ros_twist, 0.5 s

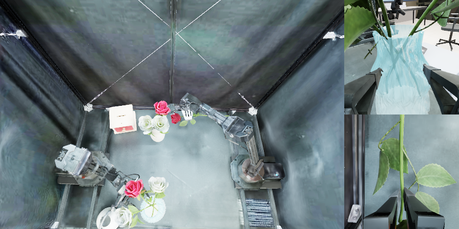R 334 -112 105, 0 -11 -99, -100 -9 1, 2. L -183 124 145, -59 -81 -2, -81 59 -1, 61. Camera -175 4 1149, 44 -1 -90, 2 -100 2

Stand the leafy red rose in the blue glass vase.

right_twist: {linear: {x: -0.060, y: -0.003, z: 0.100}, angular: {x: 0.38, y: -0.09, z: -0.50}}
right_gripper: {position: 0.000}
left_twist: {linear: {x: 0.000, y: 0.000, z: 0.000}, angular: {x: 0.00, y: 0.00, z: 0.00}}
left_gripper: {position: 0.061}
